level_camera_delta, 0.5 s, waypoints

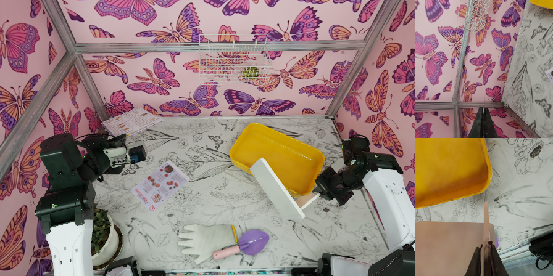R 355 725 344, -27 95 16, 58 29 -76, 8. L -228 504 397, 29 31 91, 22 90 -38, 0. Camera 911, 0 79 62, 100 0 0

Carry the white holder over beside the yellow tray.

R497506492479493503492 L500500500500500501499
